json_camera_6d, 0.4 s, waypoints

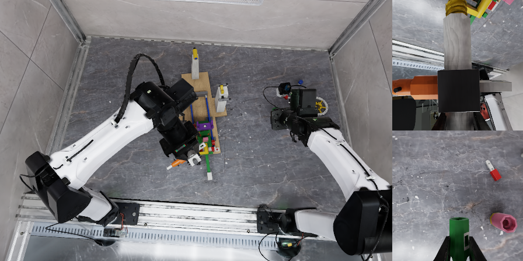R 298 -56 803, -1 -21 98, 99 -14 -2, 22. L -11 73 636, 43 65 63, 82 -57 2, 26. Camera 829, 1 -34 -94
{"right": {"position": [0.298, -0.056, 0.803], "rotation": [-0.140, -0.968, -0.206, 0.990, -0.139, -0.019], "gripper": 0.022}, "left": {"position": [-0.011, 0.073, 0.636], "rotation": [-0.376, -0.510, 0.774, 0.822, -0.568, 0.024], "gripper": 0.026}}

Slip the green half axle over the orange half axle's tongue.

{"right": {"position": [0.272, -0.071, 0.783], "rotation": [-0.308, -0.893, -0.330, 0.945, -0.326, 0.001], "gripper": 0.008}, "left": {"position": [-0.010, 0.073, 0.636], "rotation": [-0.375, -0.511, 0.774, 0.822, -0.569, 0.024], "gripper": 0.012}}
